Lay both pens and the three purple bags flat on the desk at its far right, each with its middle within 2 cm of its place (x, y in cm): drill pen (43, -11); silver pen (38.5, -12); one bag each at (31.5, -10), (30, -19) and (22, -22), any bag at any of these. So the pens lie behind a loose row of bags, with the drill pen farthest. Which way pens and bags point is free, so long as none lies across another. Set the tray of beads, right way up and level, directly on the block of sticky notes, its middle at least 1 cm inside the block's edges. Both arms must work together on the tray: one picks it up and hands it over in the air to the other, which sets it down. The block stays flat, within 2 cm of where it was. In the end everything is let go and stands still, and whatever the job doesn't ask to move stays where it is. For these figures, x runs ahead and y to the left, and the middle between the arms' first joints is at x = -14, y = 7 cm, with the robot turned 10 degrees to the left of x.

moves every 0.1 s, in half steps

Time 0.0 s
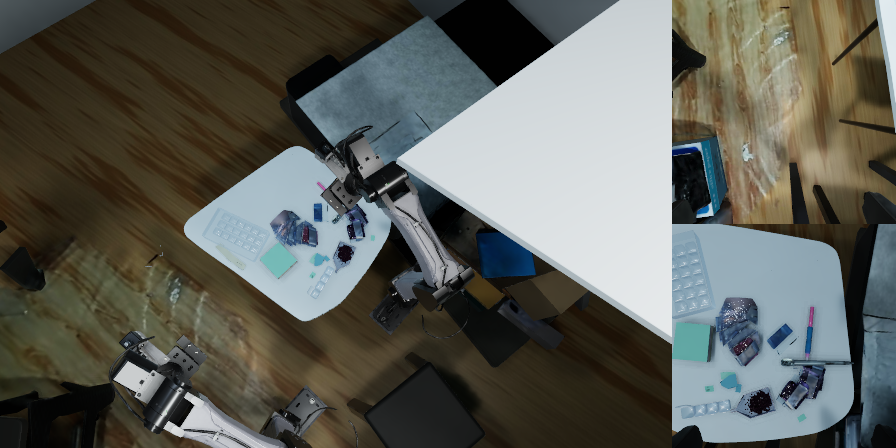C573 R502764358463587532565500576092 L411769257470591530567498574092

R502524494492508501494
R504548488482518501494
R506594475462542502500
R508616466448564504500
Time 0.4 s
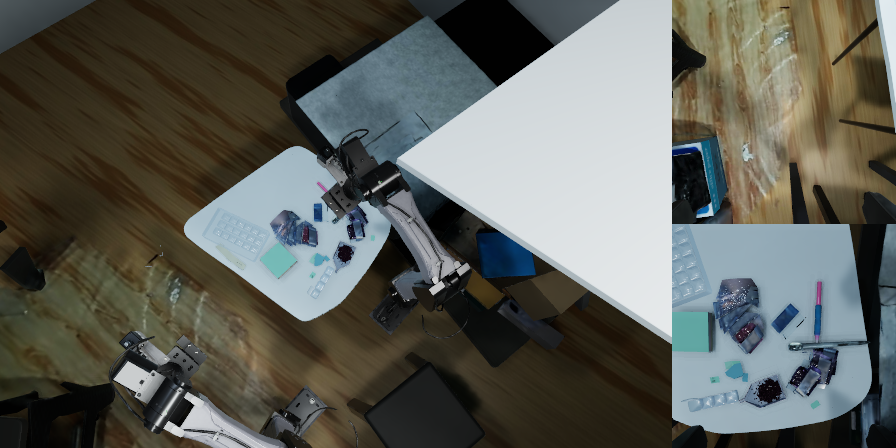C573 R503776356470593522573508568087 L411769257470591530567498574092

R508628461439584502500
R504628461436596500500
R500628463436604496500
R497636463434608489500
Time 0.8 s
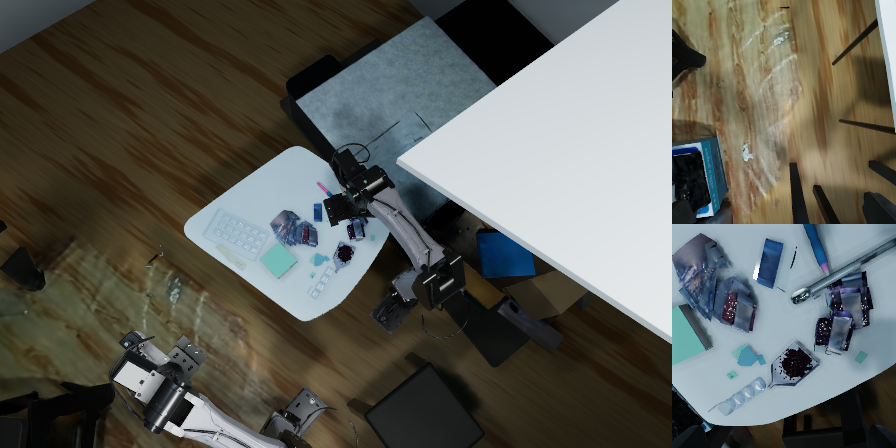C573 R507799349481598502595518525087 L411769257470591530567498574092

R497634463440602484500
R496626465447596481500
R495602469459580482500
R493586472467566484500
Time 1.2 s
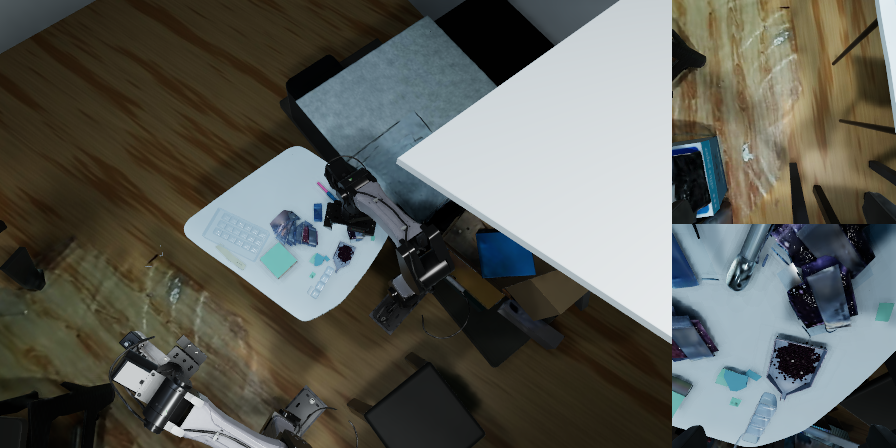C573 R509820344490598484597506479087 L411769257470591530567498574092

R494562478475548490500
R495546479481536491500
R496524482486522495500
R499512482490514497500
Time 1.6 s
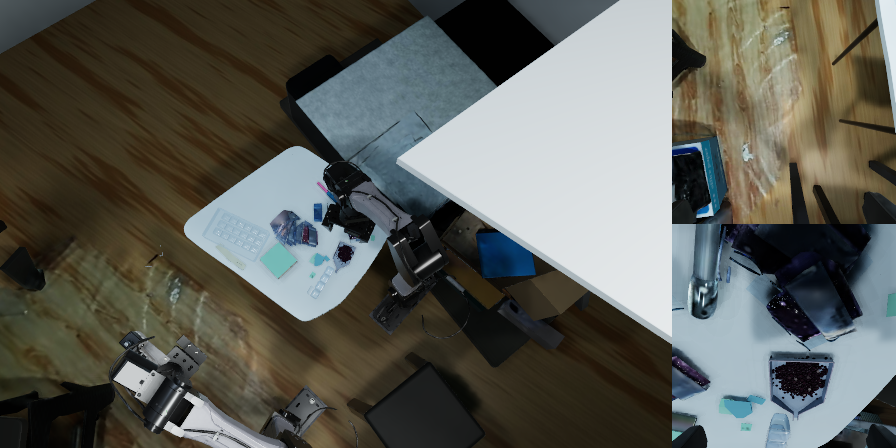C573 R508827344490598480593502463087 L411769257470591530567498574092

R500506480490508497500
R501504478490506497500
R504504478490504497500
R504504478490502497500
